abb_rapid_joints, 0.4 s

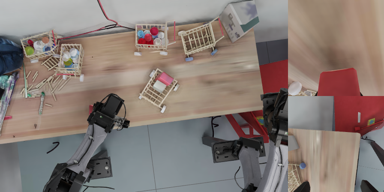R joints -21 53 66 -80 7 66, 164 -389 227, 33 -24 -91, -95 -7 -32, 68. L joints -35 81 43 -47 -18 80, 221 229 49, 24 23 -94, -89 43 -13, 33. Camera 162 63 1474, 7 -2 -100, -13 -99 1
T_ROB_R: MoveAbsJ [-21.2,52.7,65.8,-79.5,6.7,66.4], vmax, fine, tool0;
T_ROB_R: g_MoveTo 68.4;
T_ROB_L: MoveAbsJ [-35.1,81.2,43.4,-47.1,-18.3,80.3], vmax, fine, tool0;
T_ROB_L: g_MoveTo 33.3;

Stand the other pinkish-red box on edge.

T_ROB_R: g_MoveTo 69.1;
T_ROB_L: MoveAbsJ [-22.6,72.2,41.3,-43.7,2.3,86.9], vmax, fine, tool0;
T_ROB_L: g_MoveTo 31.0;
